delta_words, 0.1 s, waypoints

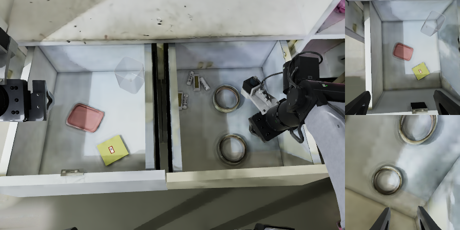R 239 592 241, -10 98 20, 86 -2 51, 40. L -275 416 219, 1 88 47, 100 -2 1, 92. Camera 728, 2 91 42, 100 -2 0

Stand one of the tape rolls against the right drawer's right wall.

R left 8 down 45 away 7 ccw 6 close 1
